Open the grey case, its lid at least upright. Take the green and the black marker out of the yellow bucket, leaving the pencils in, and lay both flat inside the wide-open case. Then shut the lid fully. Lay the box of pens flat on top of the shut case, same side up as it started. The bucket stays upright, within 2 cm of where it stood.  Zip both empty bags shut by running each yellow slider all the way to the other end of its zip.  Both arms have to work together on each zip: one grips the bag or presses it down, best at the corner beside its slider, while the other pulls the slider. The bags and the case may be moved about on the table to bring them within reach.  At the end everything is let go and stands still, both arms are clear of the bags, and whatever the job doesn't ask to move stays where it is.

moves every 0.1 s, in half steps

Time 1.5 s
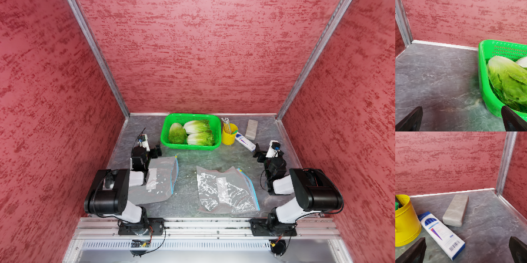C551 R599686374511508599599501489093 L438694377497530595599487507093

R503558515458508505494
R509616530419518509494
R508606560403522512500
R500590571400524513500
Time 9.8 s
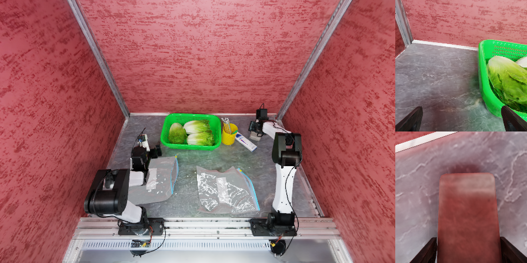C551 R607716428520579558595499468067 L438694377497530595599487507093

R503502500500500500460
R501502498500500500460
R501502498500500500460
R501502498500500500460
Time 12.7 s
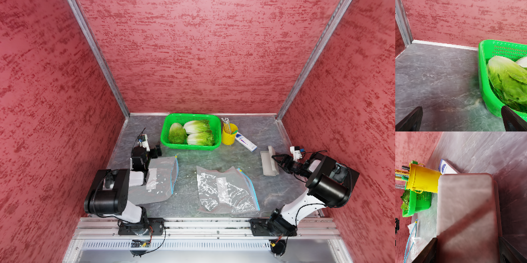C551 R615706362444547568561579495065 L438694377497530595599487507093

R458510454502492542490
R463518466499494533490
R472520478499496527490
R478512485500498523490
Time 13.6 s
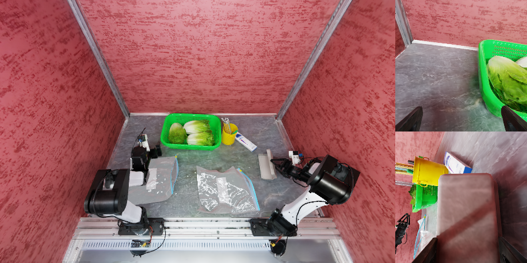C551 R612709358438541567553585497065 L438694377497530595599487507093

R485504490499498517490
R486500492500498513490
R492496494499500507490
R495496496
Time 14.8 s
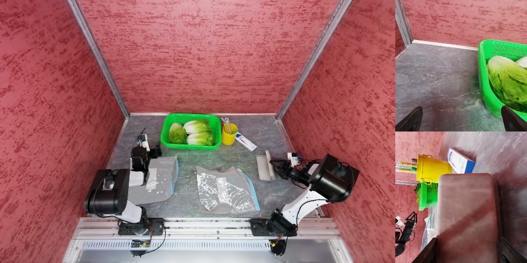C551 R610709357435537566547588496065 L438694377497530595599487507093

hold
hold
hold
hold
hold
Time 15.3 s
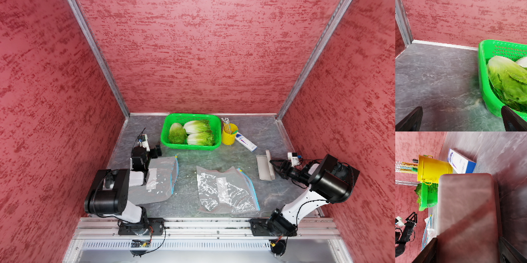C551 R610709357435537567547588496065 L438694377497530595599487507093

R502502501500500500519
R502502501500500500519
R502502501500500500517
hold
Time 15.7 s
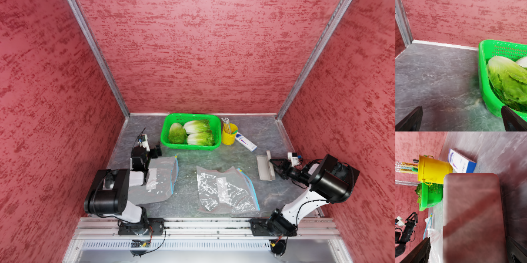C551 R610709357435537567547588497083 L438694377497530595599487507093

hold
hold
R513506490492496488500
R526510480480494477500
R535510485474492446500
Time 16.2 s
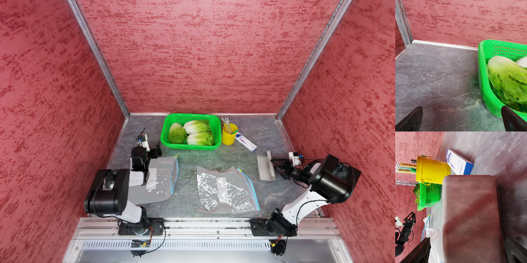C551 R613708357437542566551586494083 L438694377497530595599487507093

R533512488468490421500
R523508487467490407500
R519508492465490403500
R523516487462498403500
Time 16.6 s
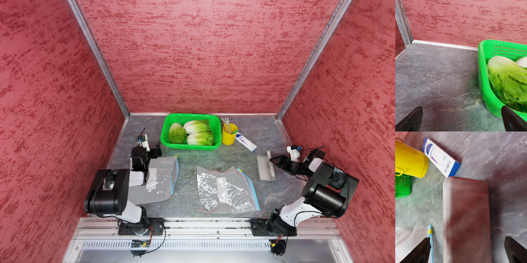C551 R613705357457570556582556493083 L438694377497530595599487507093

R530522485460504402500
R534520483462508400500
R540516486464512400500
R540514488469514401500
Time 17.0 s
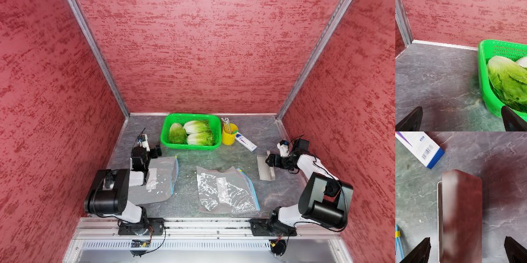C551 R611706357490590543599514493083 L438694377497530595599487507093

R539510493470514402500
R520510498478506421500
R502510504485500439500
R510510503488504460500
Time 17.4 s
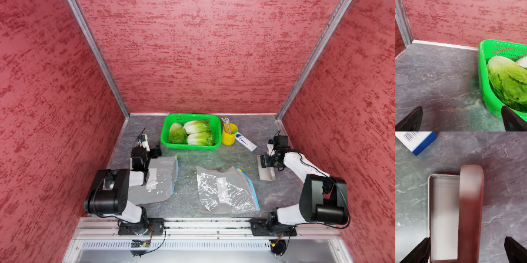C551 R607708357517592535599483499083 L438694377497530595599487507093

R520504503494506472500
R529498502498510480500
R525494504499508482500
R522494505500508484500
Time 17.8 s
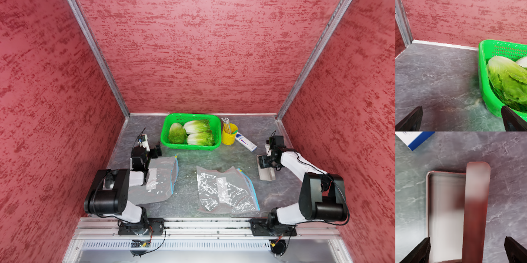C551 R607708357521592533598478498083 L438694377497530595599487507093

R522494505500506487500
R519496505499506489500
R513496506499504492500
R508498503499502494500
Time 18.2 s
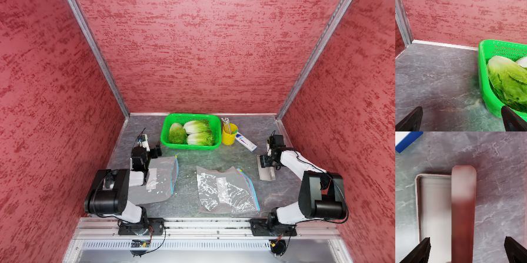C551 R610708358527591532596473496083 L438694377497530595599487507093

hold
hold
hold
hold
hold
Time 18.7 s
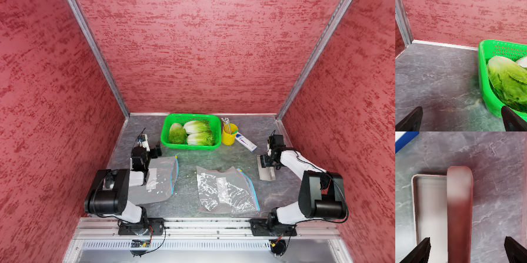C551 R610708358528591532596472495083 L438694377497530595599487507093

R497500500502500501460
R497500500502500501460
R497500500500500500460
R497500500500498500460
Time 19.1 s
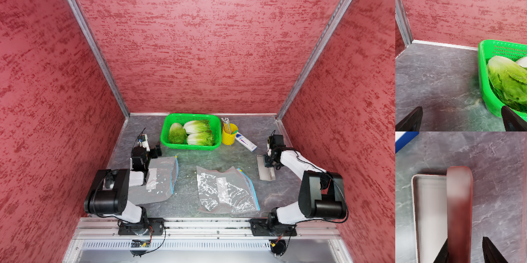C551 R610708358528591532596472495026 L438694377497530595599487507093

R498500499500498500466
R498500499500498500485
R497500500502498501485
R497500500502498501485
R487498497499494514490
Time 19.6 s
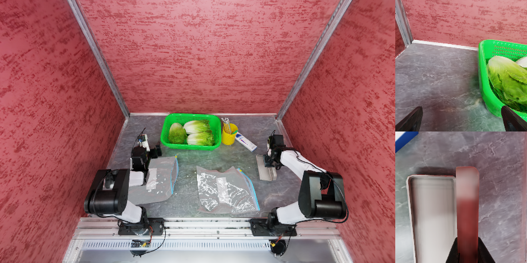C551 R610708358528591532596472495017 L438694377497530595599487507093

R479498494497490526490
R479492494499488543490
R481486495501486557490
R490484497503486564490
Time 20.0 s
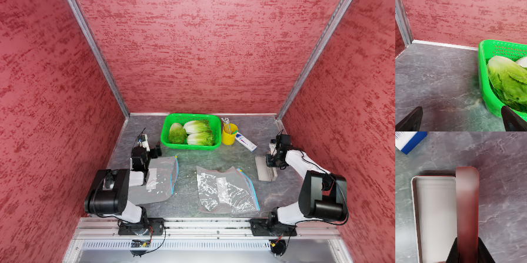C551 R611707357511594532599490496017 L438694377497530595599487507093

R494482501506488566490
R499486507510490562490
R503494510508492557490
R504500508507494549490
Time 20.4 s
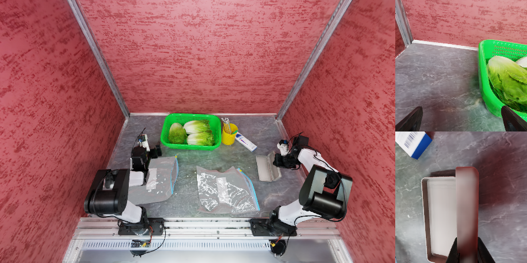C551 R615707357486593534598517494017 L438694377497530595599487507093

R507502511506496541490
R504504508506496528490
R505504507503498518490
R499500504504498511490
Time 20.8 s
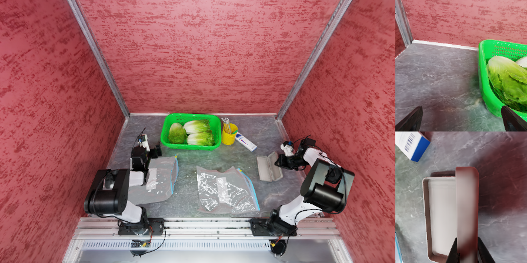C551 R617709357476591535596528493017 L438694377497530595599487507093

R498498506504498508490
R496498505504498508490
R496498505504498508490
R496498505504498508490
R496498505502496507490
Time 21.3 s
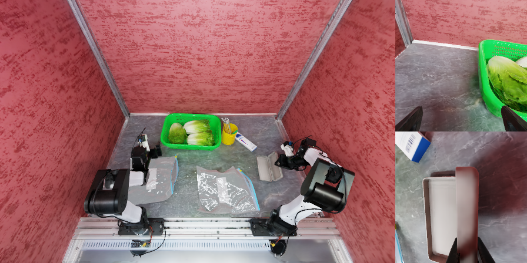C551 R617709357474590535595530493017 L438694377497530595599487507093

R496496505503498505490
R496496505
R498496503
hold
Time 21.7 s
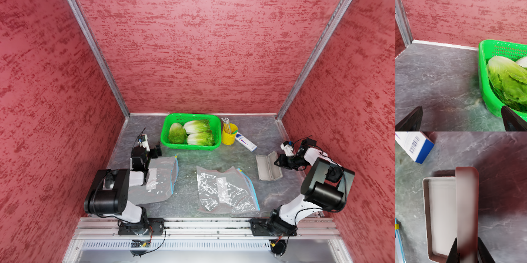C551 R617709357472589536595532494017 L438694377497530595599487507093

hold
hold
hold
R502498501500500500524
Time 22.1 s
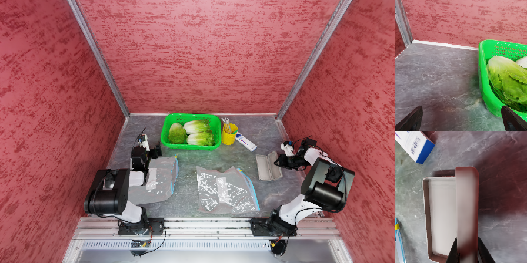C551 R617709358472589536595532494018 L438694377497530595599487507093

R502498501500500500524
R501500498500500500520
R501504496
R499506494
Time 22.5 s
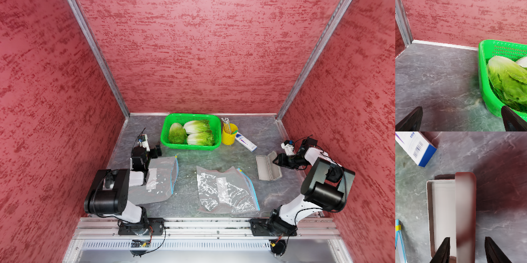C551 R617708358472588537594532495040 L438694377497530595599487507093

R499506494
R509474492494506501500
R522444489490512503500
R522410527511542493500
R513394564529568482500
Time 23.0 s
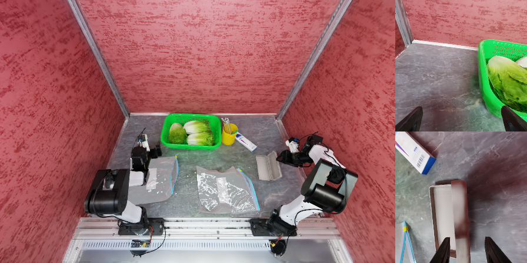C551 R620700360476588541594532486040 L438694377497530595599487507093

R471396579549592477500
R443404590561604477500
R422428581563604481500
R422434581566604484500
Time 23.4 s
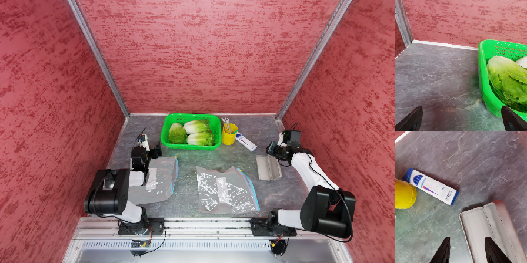C551 R602689369503578563589526463040 L438694377497530595599487507093

R426444574561594485500
R428450568558586485500
R435462563552580483500
R431458565551576481500
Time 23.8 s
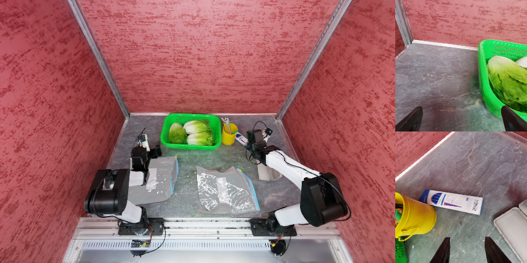C551 R583689378529565570579525444040 L438694377497530595599487507093

R424448567553570481500
R417448562552564483500
R417460556543548488500
R415470555533534491500
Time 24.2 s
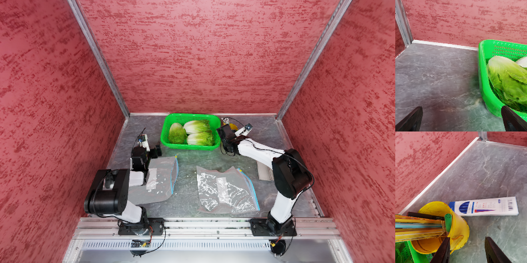C551 R563685391547550573568532434040 L438694377497530595599487507093

R457476532525524491500
R491478511519520492500
R518482494512516492500
R517482495512514492500
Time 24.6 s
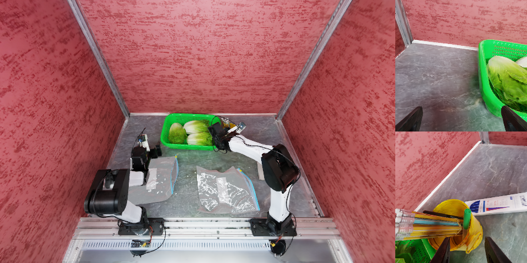C551 R558685393551547573565534432040 L438694377497530595599487507093

R514482498511512493500
R511482499511510493500
R510484500509508495500
R506488499507506495500
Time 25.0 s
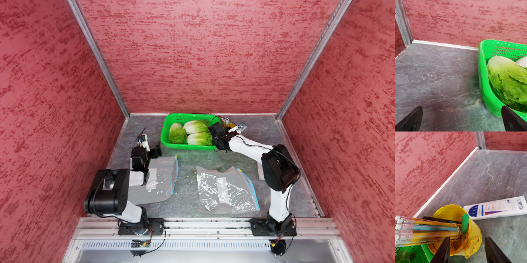C551 R560683393554543572563535431040 L438694377497530595599487507093

R503494500505504497500
hold
hold
R496502499
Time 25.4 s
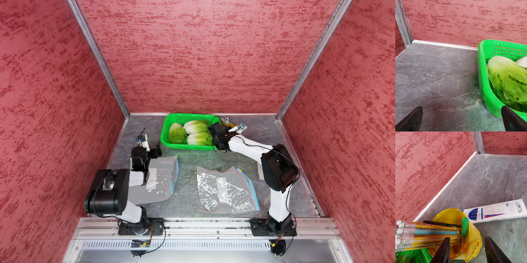C551 R560682393556541572563536431040 L438694377497530595599487507093

R496502499
hold
hold
hold
hold
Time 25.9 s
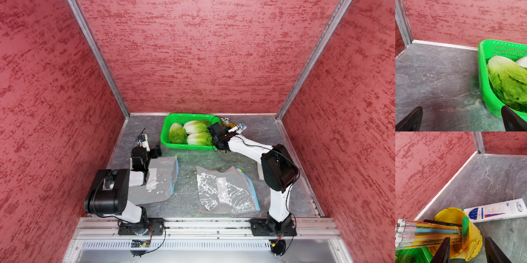C551 R560682393556541572563535431040 L438694377497530595599487507093

R505518517499498502489
R510532529499498502489
R510532529499498502493
R518532529
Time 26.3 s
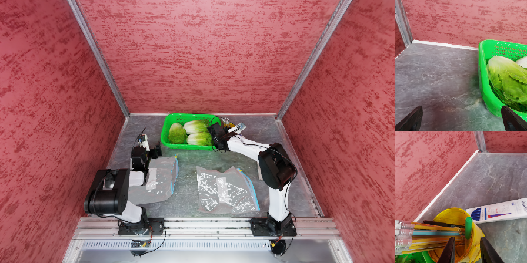C551 R560685396556540573563537431029 L438694377497530595599487507093

R520526526
R520526526
R515524517494496501500
R512524514494496501500
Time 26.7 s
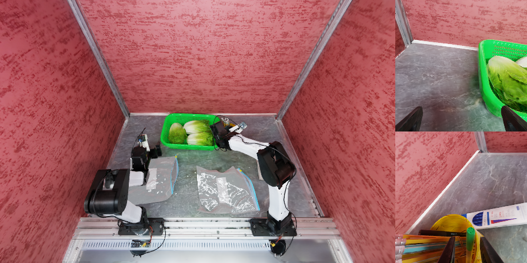C551 R562687399556540573562538431029 L438694377497530595599487507093

R510522513494494501500
R514522514494496501500
R516524515493496499500
R516524515493496499500
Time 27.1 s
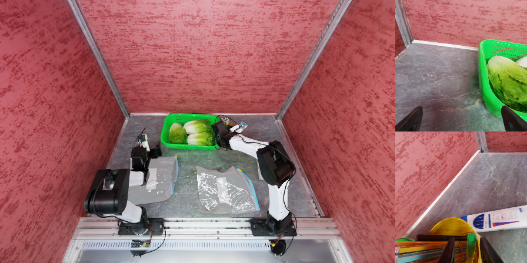C551 R564688401556540573562538431029 L438694377497530595599487507093

R512522514493496499500
R508516509494496501500
R505512507494496501500
R503508505496494502500
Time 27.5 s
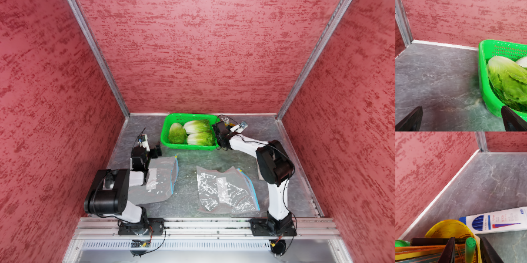C551 R565689402556540572562537431029 L438694377497530595599487507093

R503508505496496502500
R505508504496496502500
R506510502494496501500
R504508501
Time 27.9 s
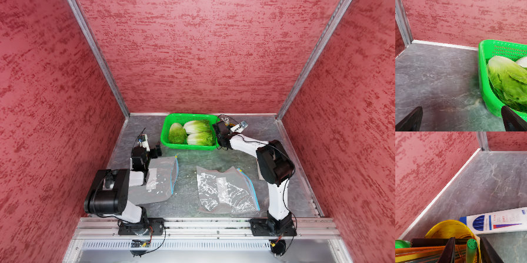C551 R565690403555541573563537431029 L438694377497530595599487507093

R503506500
hold
hold
hold
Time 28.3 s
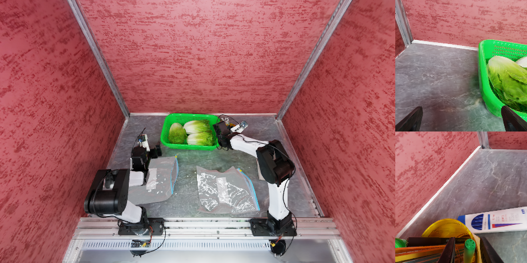C551 R565691403554542573564535432029 L438694377497530595599487507093

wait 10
R506494499
R512492502
R512490502
R506488502
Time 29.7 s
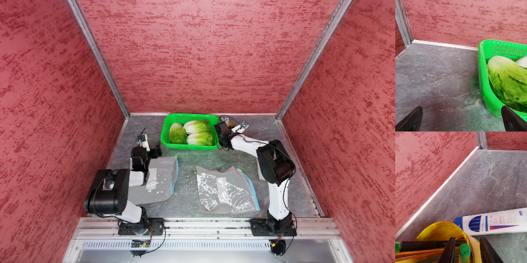C551 R567692403555542572563534431029 L438694377497530595599487507093

R499486502
R497486500
R497486500
R497486500
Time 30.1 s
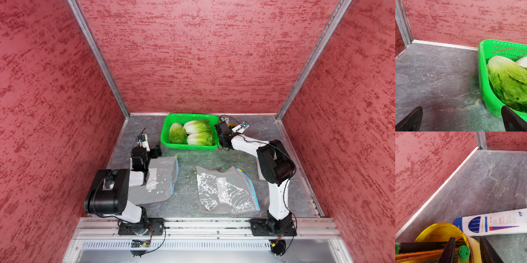C551 R567691403555542572563534431029 L438694377497530595599487507093

R497486500
R497492500
R497496500
hold
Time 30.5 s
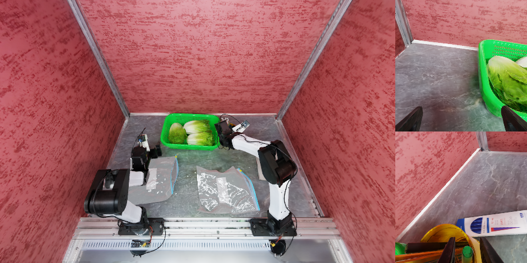C551 R567690403555542573563536432029 L438694377497530595599487507093

hold
hold
R497504500500500500472
R496506499500500500472
R496506499500500500490
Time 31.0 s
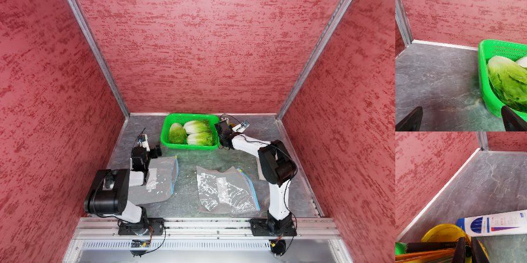C551 R567690403555542573563536432009 L438694377497530595599487507093

R497506500500500500493
R500506500500502500493
R500506500500502500493
R500506500
R500506500
R500508500
R500506500
R502506501
R502506501
R502506501
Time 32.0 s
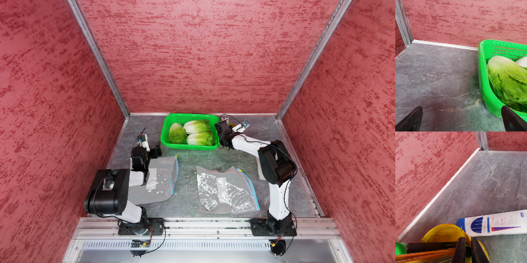C551 R567690403555542573563536432009 L438694377497530595599487507093

R500506500
R500506500
R502506501
R500504500
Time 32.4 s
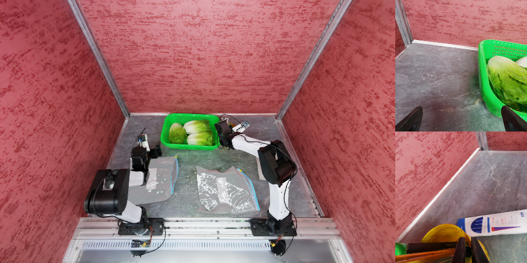C551 R567690403555542573563537431009 L438694377497530595599487507093

R500504500
R500506500
R501506498
R501504498
R501504498
R501504498
R501506498
R501504498
R501504498
R501504498
R501504498
R501504498
R509486492492498497493
R518466487488496493493
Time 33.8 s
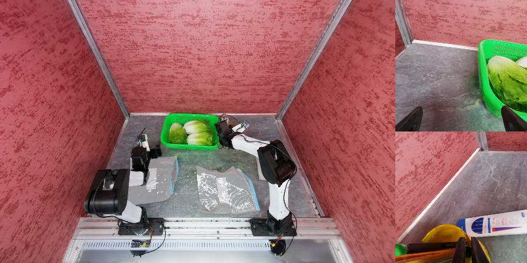C551 R567690403555541572563537431009 L438694377497530595599487507093

R525430484485496493493
R531396481485496493493
R537360486491496498493
R539330490
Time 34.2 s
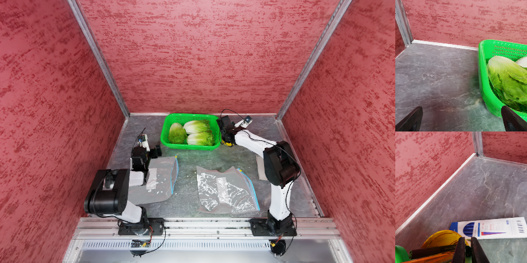C551 R571681402557545568565526429009 L438694377497530595599487507093

R535326495508498506493
R529334495511498509493
R519368495507496508493
R513394493504492508493
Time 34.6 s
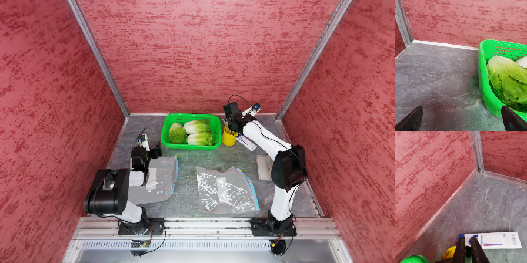C551 R575661403557545569565528429009 L438694377497530595599487507093

R522420472491482508493
R534432451480472509493
R548456433466460511493
R551484426454452512493
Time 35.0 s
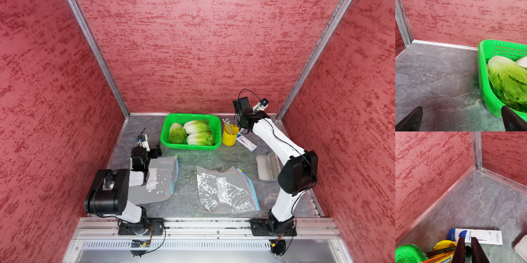C551 R582656397548556567571519433009 L438694377497530595599487507093

R535538436443444511493
R515580453436440510493
R502606458431438509493
R501612463430438508493
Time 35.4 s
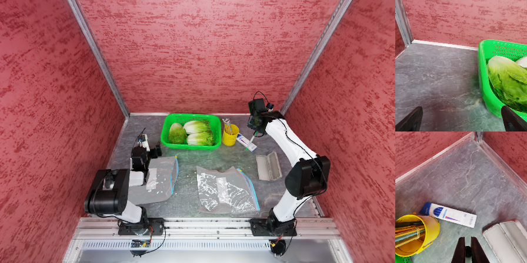C551 R589669390533578553585500448009 L438694377497530595599487507093

R510620462431440506493
R518622461434442506493
R526616457438446507493
R534612458441448507493
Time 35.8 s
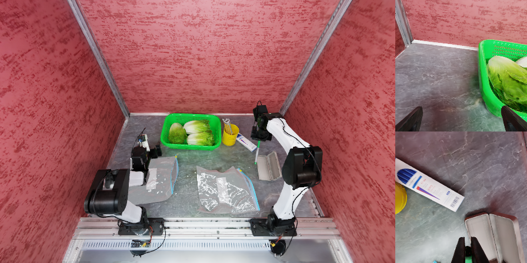C551 R595691385523594526595485472009 L438694377497530595599487507093

R534606461448456507493
R531602464451462507493
R517586475465474508493
R506572487477484507493
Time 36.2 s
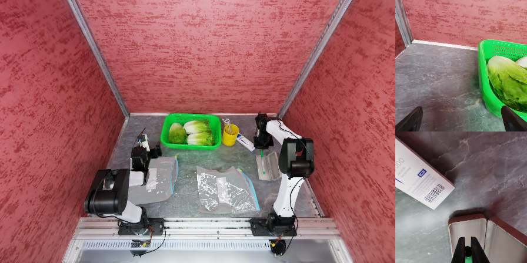C551 R601710380520598503598481492009 L438694377497530595599487507093

R497536498489492507493
R492510504499496507493
R494492508505498507493
R493486509508500506493
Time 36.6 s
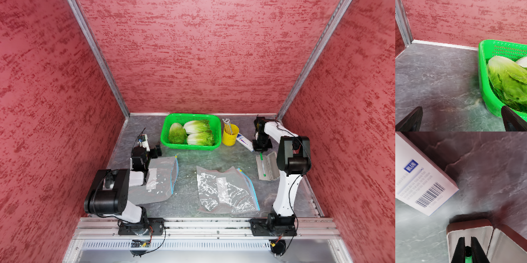C551 R601715378520598498598480496009 L438694377497530595599487507093

R493486509508500506493
R493486509508500506493
R494486508506500505493
R496486505505500504493
